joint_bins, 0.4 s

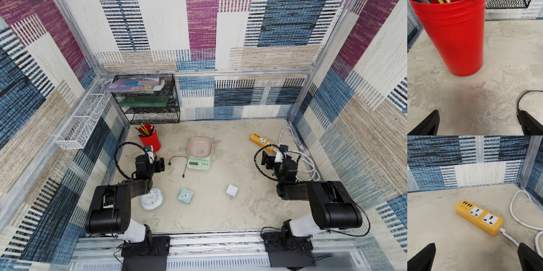R joints -2 86 17 56 2 4, 383 -322 122, 97 -6 -23, -8 -100 -6, 91. L joints 1 87 28 30 -2 1, 396 321 84, 86 5 -50, 4 -100 -3, 91. Camera -120 43 883, 65 0 -76, -3 -100 -2

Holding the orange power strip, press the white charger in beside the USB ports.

109 134 139 116 96 114 255 102 114 134 89 112 123 255
